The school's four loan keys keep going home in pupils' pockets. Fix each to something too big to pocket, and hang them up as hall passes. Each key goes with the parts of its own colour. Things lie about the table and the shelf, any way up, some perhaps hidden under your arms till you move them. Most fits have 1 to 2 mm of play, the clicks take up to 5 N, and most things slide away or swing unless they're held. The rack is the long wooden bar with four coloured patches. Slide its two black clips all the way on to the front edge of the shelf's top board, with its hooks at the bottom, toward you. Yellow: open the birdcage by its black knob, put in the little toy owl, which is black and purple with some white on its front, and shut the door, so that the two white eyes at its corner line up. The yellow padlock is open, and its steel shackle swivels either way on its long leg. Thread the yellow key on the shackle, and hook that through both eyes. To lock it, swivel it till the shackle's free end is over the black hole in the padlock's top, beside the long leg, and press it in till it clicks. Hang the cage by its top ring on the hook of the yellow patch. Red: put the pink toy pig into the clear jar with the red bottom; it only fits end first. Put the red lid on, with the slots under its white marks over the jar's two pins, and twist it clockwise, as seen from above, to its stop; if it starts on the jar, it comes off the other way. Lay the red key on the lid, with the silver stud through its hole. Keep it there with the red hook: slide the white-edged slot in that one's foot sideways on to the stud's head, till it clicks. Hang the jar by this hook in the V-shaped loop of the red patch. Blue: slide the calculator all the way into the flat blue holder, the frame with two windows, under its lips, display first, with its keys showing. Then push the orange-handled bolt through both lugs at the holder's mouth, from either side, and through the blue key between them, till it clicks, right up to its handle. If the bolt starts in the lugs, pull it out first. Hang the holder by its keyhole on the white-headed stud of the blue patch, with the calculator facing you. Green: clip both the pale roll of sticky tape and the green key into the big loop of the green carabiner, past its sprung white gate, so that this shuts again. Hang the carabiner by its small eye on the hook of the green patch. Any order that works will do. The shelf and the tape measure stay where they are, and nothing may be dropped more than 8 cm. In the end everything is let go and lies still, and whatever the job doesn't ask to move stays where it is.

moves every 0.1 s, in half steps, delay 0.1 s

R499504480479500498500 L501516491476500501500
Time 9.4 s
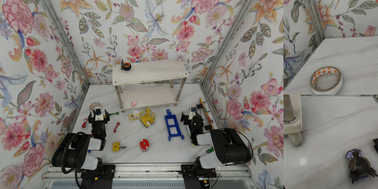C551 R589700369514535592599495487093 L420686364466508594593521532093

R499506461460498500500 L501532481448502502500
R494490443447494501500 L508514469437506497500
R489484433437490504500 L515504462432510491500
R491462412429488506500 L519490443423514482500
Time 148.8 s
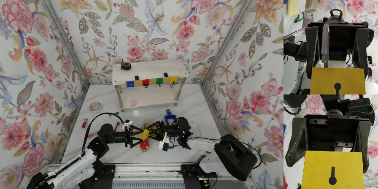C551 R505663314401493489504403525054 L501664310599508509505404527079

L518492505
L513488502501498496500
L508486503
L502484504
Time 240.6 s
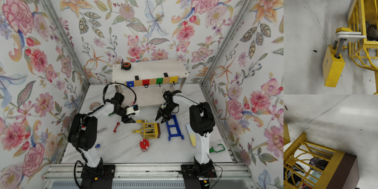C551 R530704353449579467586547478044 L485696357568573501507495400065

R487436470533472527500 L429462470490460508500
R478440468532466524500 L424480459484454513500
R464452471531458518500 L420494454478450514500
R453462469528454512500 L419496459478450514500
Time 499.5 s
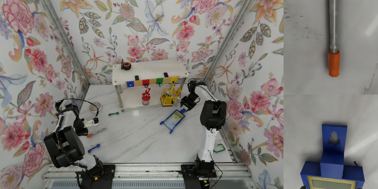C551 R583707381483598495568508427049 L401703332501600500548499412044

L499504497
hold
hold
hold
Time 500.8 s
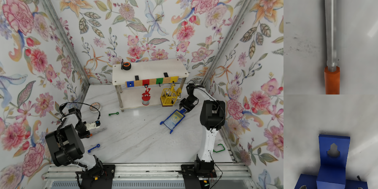C551 R583713381483598496568509427049 L401713332500600501548501412044

R495522504499502502500 L497528501497500501500
R494522501 L499528502
R494522501 L499528502
R496522499 L499524502
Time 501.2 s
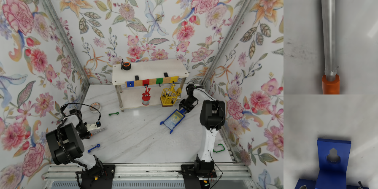C551 R582715381483598496567509427049 L401716331500600501548500412044

R496518499 L499518502
R497516501 L498514503
R496514499 L498512503
R496514499 L499512502
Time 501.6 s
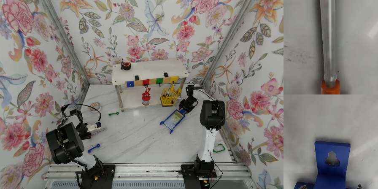C551 R582716381483598496567509426049 L401717332500600501548501412044

R496514499 L497510501
R496512499 L497508501
R497512498 L497504501
R498512499
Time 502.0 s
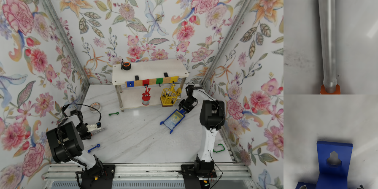C551 R582716381483598497567509426049 L401719332501600500548499412044

R499510497
R500506500
hold
hold
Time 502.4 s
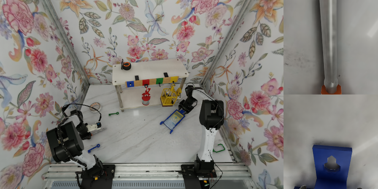C551 R582718381483598495567508426049 L401719332500600500548499412044

hold
R499498502500500500460 L500498500498500499460
R499498502500500500460 L500500500498500499460
R499498502500500500469 L500498500500500500478
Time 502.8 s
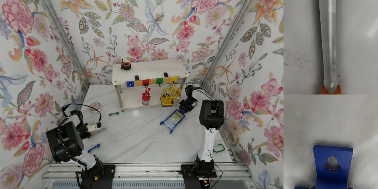C551 R582718381483598495567508426030 L401719331500600499548499412019

R500498500500500500472 L501498503500500500485
R500498500500498500471 L499498502500500500485
R500498500500498500471 L499498502500500500485
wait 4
R504482493 L506476492497486498490
R507464486498496499490 L511454483491474496490
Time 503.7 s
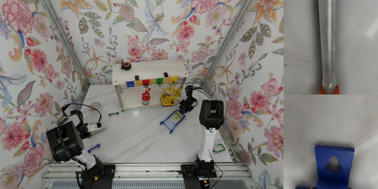C551 R582718381483598495567508426029 L401719331501600499548498412016

R520452473500490500490 L533440483494454498490
R534440460502486501490 L555434486499438502490
R531440446503476502490 L592446477501426503490
R530440433503468502490 L614460470501416503490
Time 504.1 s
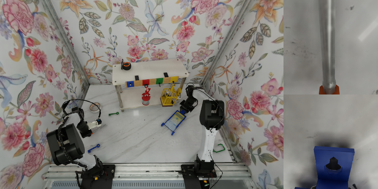C551 R583716378483598493571507430029 L406711331501600497564498423016

R509454432502458504490 L626476469500410500490
R492468437499450504490 L629488468499406497490
R480478439499444504490 L628494489501408498490
R475480440501440506490 L628500506504412498490
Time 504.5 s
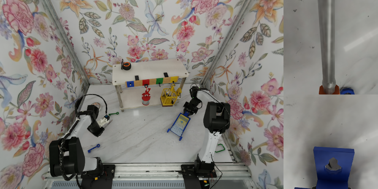C551 R586712371483598490582508444028 L427706329499600500585500448016

R475472440506440506490 L623508524504418498490
R480464443511440505490 L618512542504424498490
R486454445517442504490 L605514562507430497490
R490450446521444502490 L597514571508438496490
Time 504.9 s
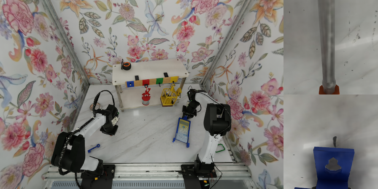C551 R581712363484598486595511469028 L448707331498600497597501475016

R498446446523446498490 L580512568508444496490
R504446443523446494490 L572512562507450497490
R512446443520448487490 L564512555507458497490
R517450442518448483490 L561510550507464497490
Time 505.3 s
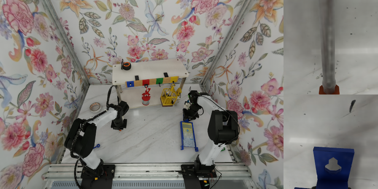C551 R580705355488599492599512496028 L461710340499600498600501499016

R521454447513450477490 L557510548506466499490
R525458447508450474490 L554510548504468498490
R524462453501452469490 L556510549504470498490
R523464455498454467490 L554510545504472498490
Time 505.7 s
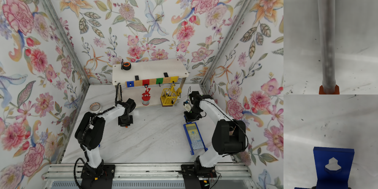C551 R581698350498600499598502521028 L471712348499600499599501514016

R512468460495454468490 L538506530504480498490
R506468466494452470490 L517502514503486499490
R493470474494450472490 L502500504501492498490
R485472483495448475490 L499498504501494498490
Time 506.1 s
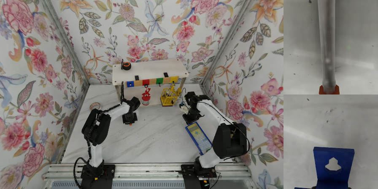C551 R580695346511599498589491544028 L477714352500600500598501522016

R476474493496448481490
R471480497497448483490
R468488498496446485490
R463498497493446486490
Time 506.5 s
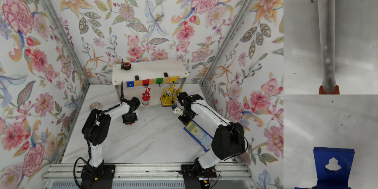C551 R572693345517599501573487567028 L477714352500600500597500524016

R459502497492446487490
R458502498492446490490
R456502497494444491490
R455502499496444492490
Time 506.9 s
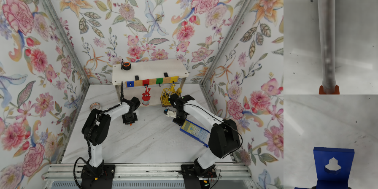C551 R563695344519598501552489585028 L477714352500600500597500524016

R451504498497444493490
R448506499497444493490
R448506499499444494490
R446506498498444496490
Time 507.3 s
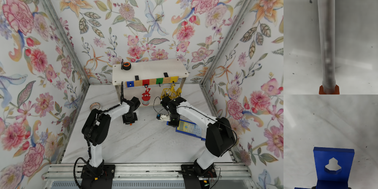C551 R552697342519598503525492597028 L477714352500600500597500524016

R446506495498446496490
R445506492498446496490
R444508487498444496490
R443508484498444496490
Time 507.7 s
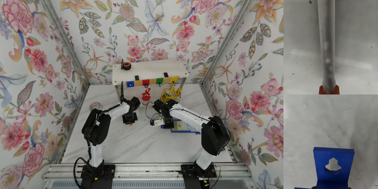C551 R542699340519598506497495600028 L477714352500600500597500524016

R443508481497444498490
R443508481497446498490
R443510477497446498490
R444510475497446498490
